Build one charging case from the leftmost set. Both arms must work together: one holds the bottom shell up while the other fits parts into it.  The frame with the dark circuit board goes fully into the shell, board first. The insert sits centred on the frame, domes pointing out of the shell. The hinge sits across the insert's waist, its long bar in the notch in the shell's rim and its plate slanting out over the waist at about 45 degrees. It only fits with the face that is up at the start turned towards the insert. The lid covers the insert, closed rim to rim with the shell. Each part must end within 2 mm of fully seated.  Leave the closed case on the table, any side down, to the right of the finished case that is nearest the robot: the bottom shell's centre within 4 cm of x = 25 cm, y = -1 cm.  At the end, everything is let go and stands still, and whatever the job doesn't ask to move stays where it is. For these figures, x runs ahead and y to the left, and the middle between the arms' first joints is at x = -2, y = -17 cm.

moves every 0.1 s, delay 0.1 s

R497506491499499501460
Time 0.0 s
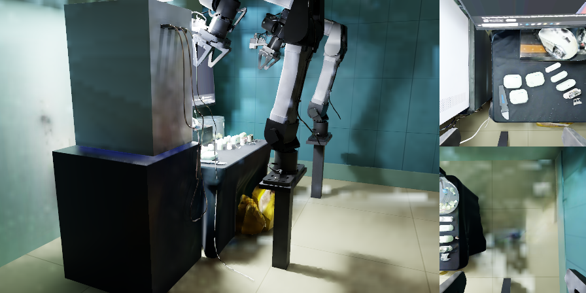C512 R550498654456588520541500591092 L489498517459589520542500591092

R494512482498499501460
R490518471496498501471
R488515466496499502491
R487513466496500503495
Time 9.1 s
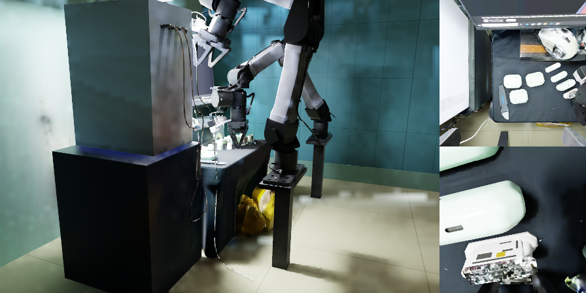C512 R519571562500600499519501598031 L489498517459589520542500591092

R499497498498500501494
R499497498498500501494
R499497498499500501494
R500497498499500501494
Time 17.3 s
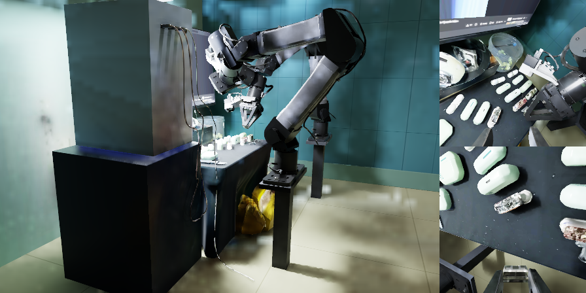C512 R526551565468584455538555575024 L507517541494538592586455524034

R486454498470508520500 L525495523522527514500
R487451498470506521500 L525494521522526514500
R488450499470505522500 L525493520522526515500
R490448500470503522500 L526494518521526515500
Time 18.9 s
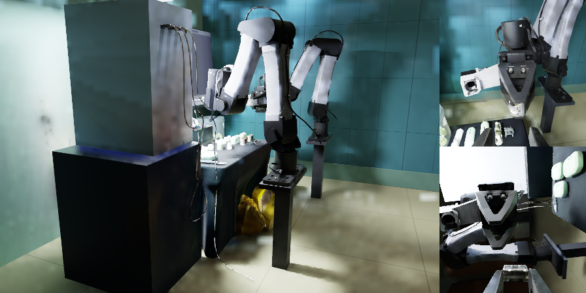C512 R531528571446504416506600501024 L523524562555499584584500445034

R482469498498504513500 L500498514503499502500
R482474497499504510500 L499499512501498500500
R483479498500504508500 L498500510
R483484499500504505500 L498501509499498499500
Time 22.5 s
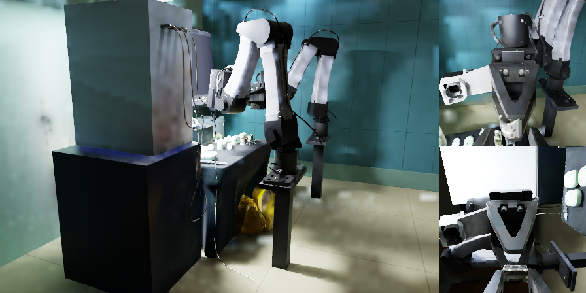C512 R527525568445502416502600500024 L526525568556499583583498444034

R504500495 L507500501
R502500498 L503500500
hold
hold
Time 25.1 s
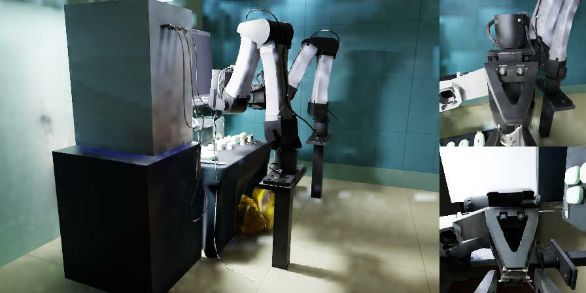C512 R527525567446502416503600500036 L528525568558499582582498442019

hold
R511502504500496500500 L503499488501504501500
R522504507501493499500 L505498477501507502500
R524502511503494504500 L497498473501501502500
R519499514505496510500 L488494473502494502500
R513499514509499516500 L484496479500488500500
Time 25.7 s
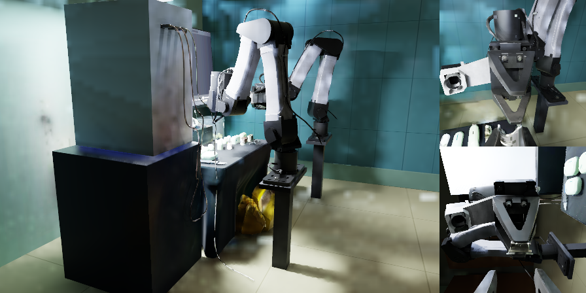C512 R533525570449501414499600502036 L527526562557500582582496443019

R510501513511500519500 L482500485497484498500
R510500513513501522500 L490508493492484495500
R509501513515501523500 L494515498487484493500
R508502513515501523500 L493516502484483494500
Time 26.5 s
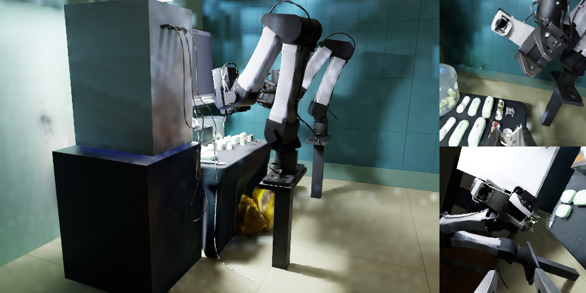C512 R539523577445500417459587527036 L523531558532517593594480471019

R508505513517502521500 L494522500474487501500
R508504513517502521500 L495523498473489503500
R509505513517502521500 L495524496473490504500
R509507513517502520500 L496526495472492504500
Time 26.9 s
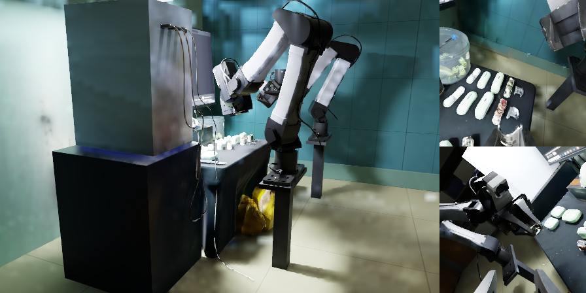C512 R541522581442499419444573539036 L522536558523537590596475486019

R508508513517502519500 L497527494472494504500
R508506512517501519500 L497524493473496506500
R508507512517501519500 L497524492472497507500
R509508512517501518500 L498524491472499508500
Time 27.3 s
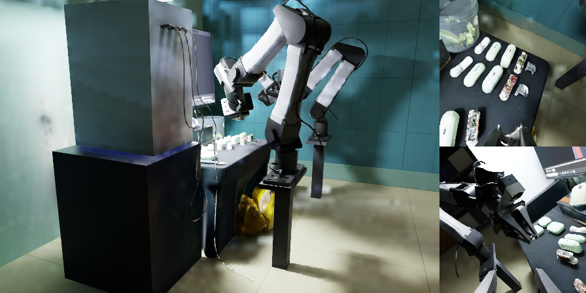C512 R543522585439499421432552552036 L521543557517560578597475498019

R509508512517501518500 L499521491472500509500
R509507512518501518500 L499520490472501509500
R509507511517501518500 L498519489472502510500
R509507511517501517500 L498517488472503510500
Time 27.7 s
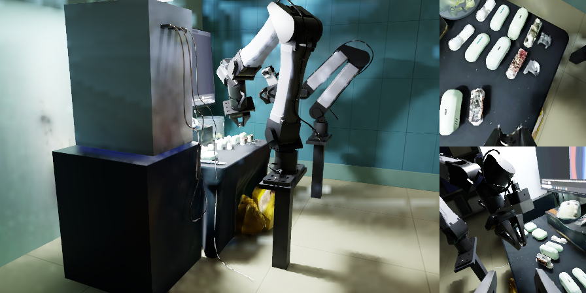C512 R545522589436499423426527561036 L522549556512579560598482504019

R509508510516501515500 L498517487472504511500
R500502510513503512500 L498515486473506511500
R491498510509506508500 L498515485473507511500
R487499507505505503500 L498514485473507511500
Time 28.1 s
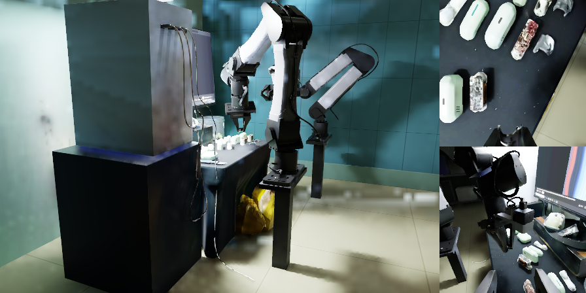C512 R547522592434499425425503566036 L522555555506593537600492503019

R486498506502504500500 L498513486473508511500
R487497506501504499500 L499512489477508509500
R488496504500503498500 L499512490481507508500
R490497504 L499512493485505506500
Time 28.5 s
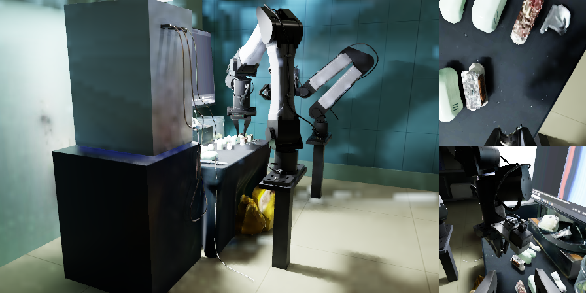C512 R545521593432500427427498568036 L522560553499599514600502496019

R491498504 L499510496489505504500
R492498504 L499507499492504503500
R493498504 L499504501495503503500
R493498504 L499502504497503503500
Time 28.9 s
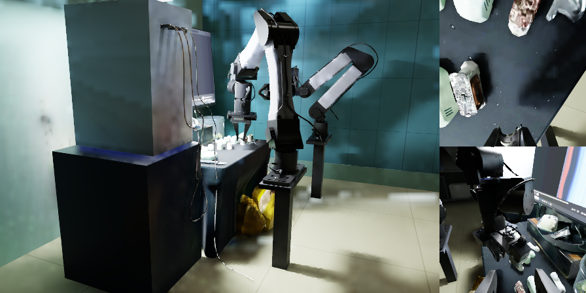C512 R545521593432500427427499568036 L521563553497600507600504494019

R493498504 L499502507498503503500
R493498504 L498502509499502503500
R493498503 L498501509499502502500
R493498504 L498500508
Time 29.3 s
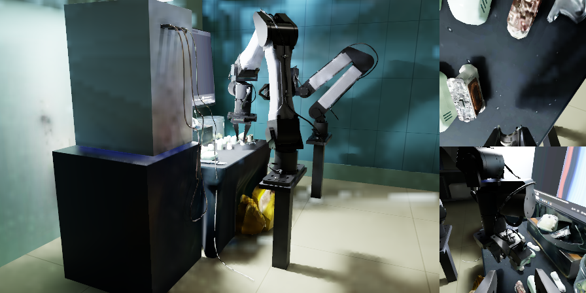C512 R545521593432500427427499568036 L521564554496600506600505493019

R493498504 L499499507
R493498503 L499499506
R493498503 L499499505
R493498504 L499499505
R493498504 L499500505
R493498504 L499500505
R493498504 L499499505
R493498503 L499499505
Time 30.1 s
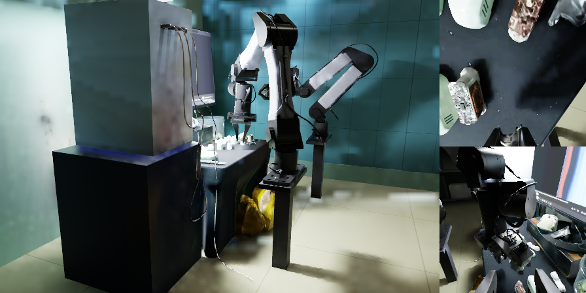C512 R545521593431500427427499569036 L521564554495600506600505493019

R494498503 L499500505
R496499502 L499499505
R498500501 L499499505
R498499501 L499500505
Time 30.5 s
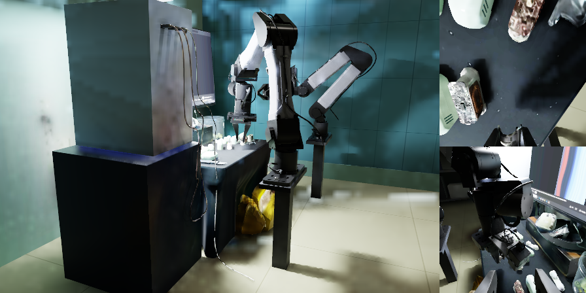C512 R543522593431501428428501569036 L521564554495600506600505493019

R498499501 L499500505
R498499501 L499499505
R498499501 L499499505
R498499501 L499500505
R498499501 L499499505
R498499501 L499499505
R498499501 L499499505
L499500505
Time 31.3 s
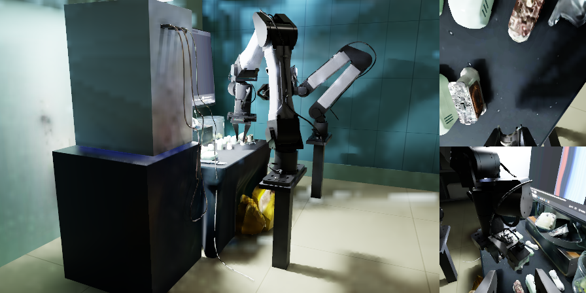C512 R543522594431501428428501569036 L521564554495600506600505493019

L499500505
L499500504
L500500503
L500499503
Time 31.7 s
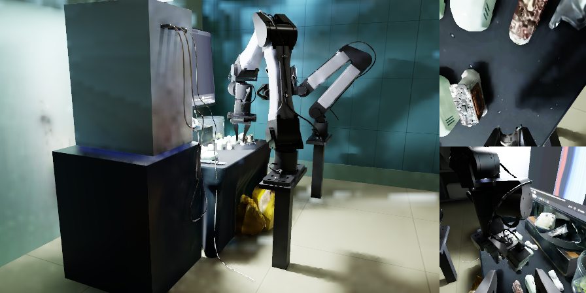C512 R543521594431501428428501569036 L521564555495600506600505493019

L500500503
L499500503
L499500503
L499500503
L499499503
L499499503
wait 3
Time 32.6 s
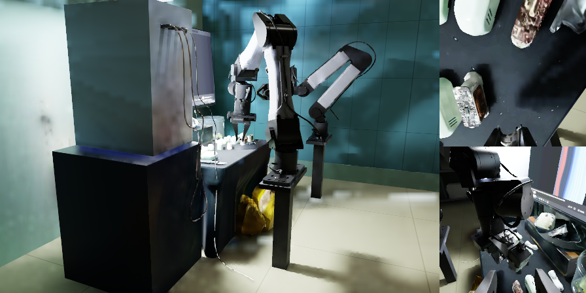C512 R543521594431501428428501569036 L521564556495600507600506492019

hold
hold
hold
L501501498
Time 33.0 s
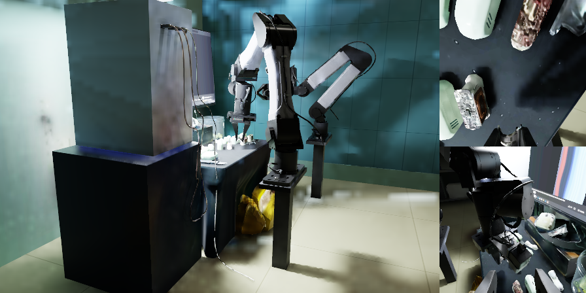C512 R543521594431501428428501569036 L521564556494600507599507491019

L501500498
L501506500498500500500
L501510502497500499500
L501513504496500499500
L500510504497499499500
L500508501498499499500
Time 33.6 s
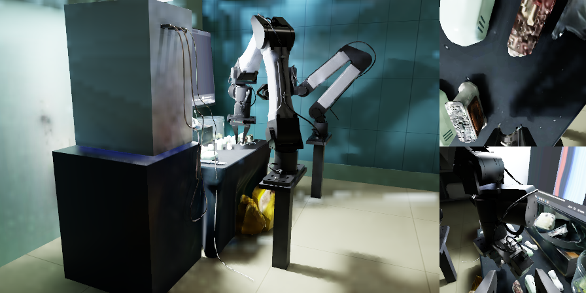C512 R543521594431501428428501569036 L521567557495600503599506490019

L501507499498499499500
L501508498497499499500
L501509497497499499500
L501508498
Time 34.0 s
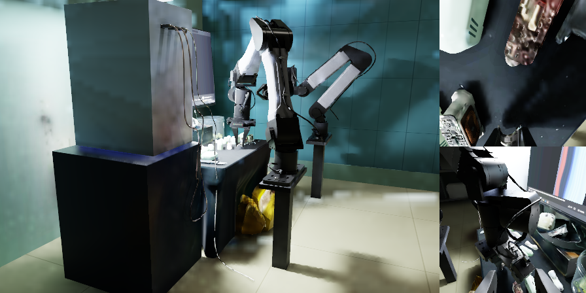C512 R543521594431501428428501569036 L521570557495600500599504490019

L501504498
L501503498
L501502499
L501502499
L501502499
L501502498
L500502499
L500502498
L500502498
L500502498
L500502499
L500502499
L500502498
L500502498499499499514
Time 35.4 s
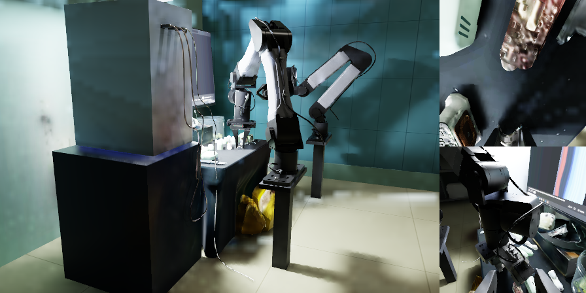C512 R543521594431501428428501569036 L521570557496600500599504490019

L500502498499499499510
L500502499
hold
hold
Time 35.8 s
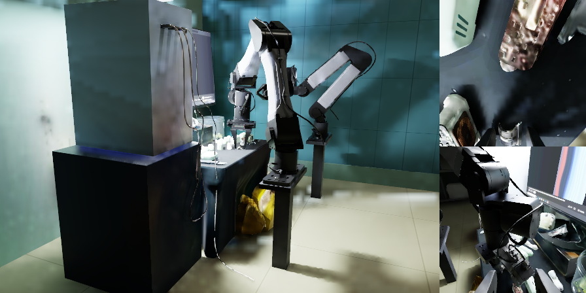C512 R543521594431501428428501569036 L521571557496600499599504490029

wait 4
L500493496502499500500
L500485494503499501500
L499474491506498501500
L497463488508497501500
L491454491511493498500
L483453495511489495500
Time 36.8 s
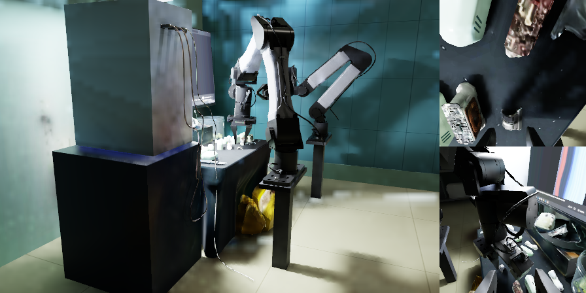C512 R543521594431501428428501569036 L521565557494600504599506491029

L478470493505486492500
L479482493502486490500
L489490493500490491500
L498501495496495494500
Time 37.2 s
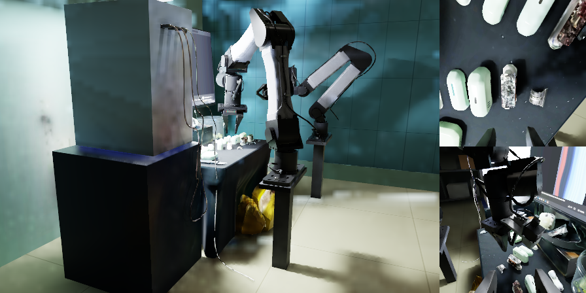C512 R543521594431501428428501569036 L511556555498599510600501506029

L503507499494499497500
L504510502494501499500
L503509502495501500500
L504506502496502501500
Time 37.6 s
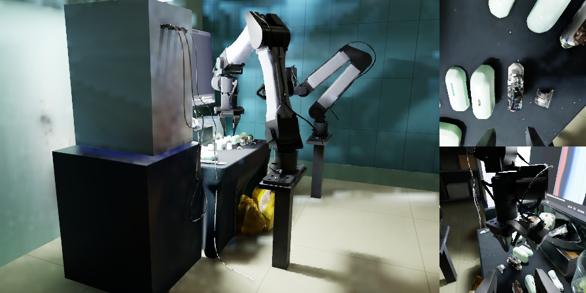C512 R543521594431501428428501569036 L511559556501600504600499507029

L502503504498501501500
L500501505500501502500
L498500506501501502500
L498500508502501503500
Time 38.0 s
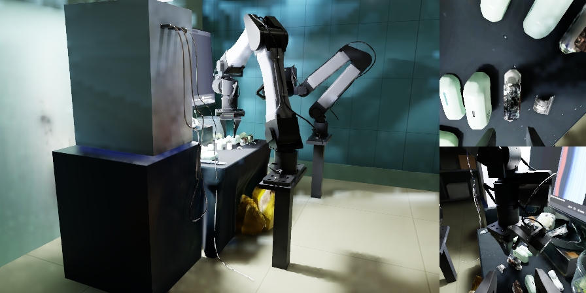C512 R543521594431501428428501569036 L511561557501600502600499505029

L498500509503501503500
L498500508503501503500
L498499508503501502500
L499499506502501502500
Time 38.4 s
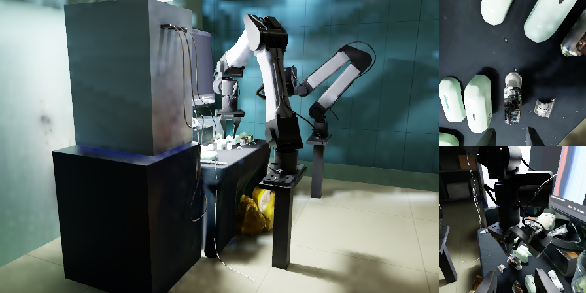C512 R543521594431501428428501569036 L511561557500600503600500505029

L499499506502501502500
L499498506502501502500
L499498506502501502500
L499498506502501502500
L499498505502501502500
L499498505502501502500
L499498505
L499498505
L499498505
L499498504
L499498503
L498498502
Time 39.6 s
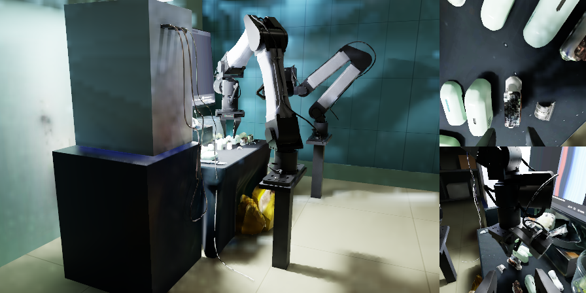C512 R543521594431501428428501569036 L511561558499600503600501504029

L499498502
L499499502
L499499501
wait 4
L500504503500500500500
L500508504498501499500
L501511505497501499500
L501511504497501499500
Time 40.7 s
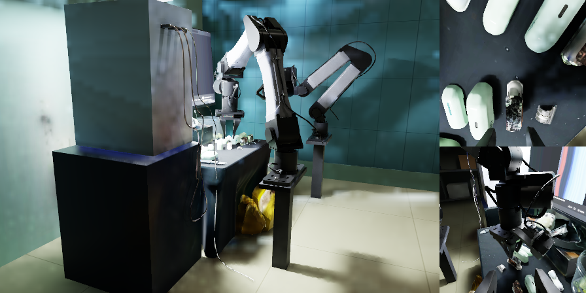C512 R543521594431501428428501569036 L511563560499600503600501504029

L502509501497500499500
L501508499498500499500
L501509499497500499500
L501510498497500498500
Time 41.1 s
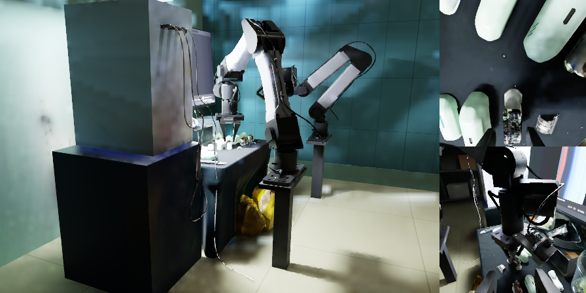C512 R543521594431501428428501569036 L511565560500600501600500503029

L501510498497500498500
L501506498
L501503499
L501502500
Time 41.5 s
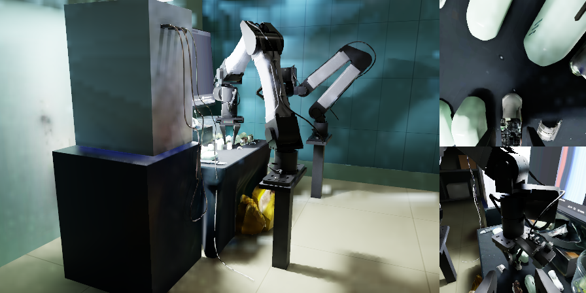C512 R543521594431501428428501569036 L511567560500600499600500503029

hold
L501502499
hold
hold
L501502499
L501502499
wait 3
L499499501500500500495
L499498502501500501495
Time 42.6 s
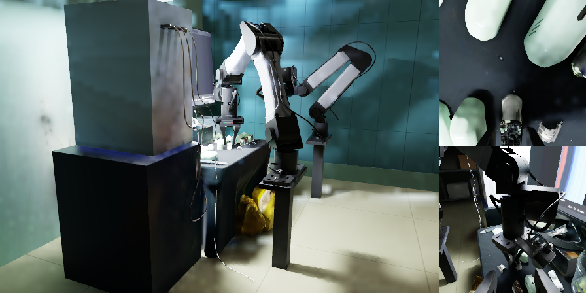C512 R543521594431501428428501569036 L511568560501600498600499503027

L499498502501500501492
L499499501501500500492
L499499501501500500492
L499499501501500500492
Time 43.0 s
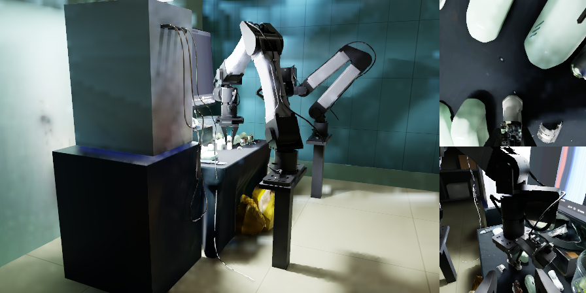C512 R543521594431501428428501570036 L511568560500600499600500503016

L499499501501500501493
L499499501501500500493
L499499501501500500495
L499499501501500500506
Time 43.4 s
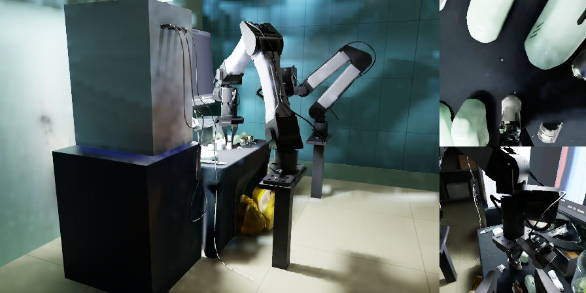C512 R543521594431501428428501570036 L511568560500600499600500503015

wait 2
L500490497502500501500
L500481494504499502500
L497467494509498504500
L495454494513497505500
L498448499519497503500
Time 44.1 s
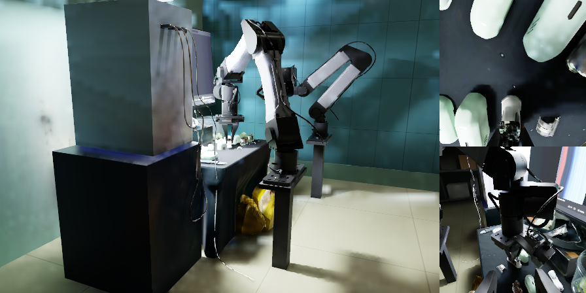C512 R543521594431501428428501570036 L511562560498600504600502503015

L500451503523496500500
L504466502524495496500
L506476503526495493500
L508481505527495491500
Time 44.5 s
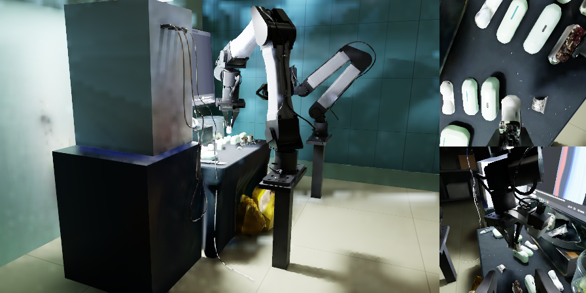C512 R543521594431501428428501570036 L511551559497598521600502507015

L507479508530495491500
L507475512532497491500
L508472513533498491500
L508470514534500492500
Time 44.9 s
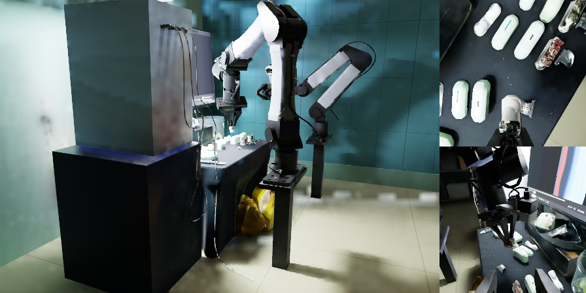C512 R543521594431501428428501570036 L514549558504589545599490511015

L508469513535501493500
L509467512535503493500
L508465512535504494500
L509463511535506495500
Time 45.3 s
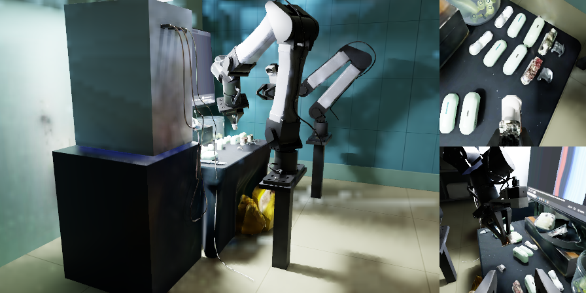C512 R543521594431501428428501570036 L516546558509576564598481509015

L510462509536507496500
L511461507536509498500
L512460506536510499500
L512462505534512500500
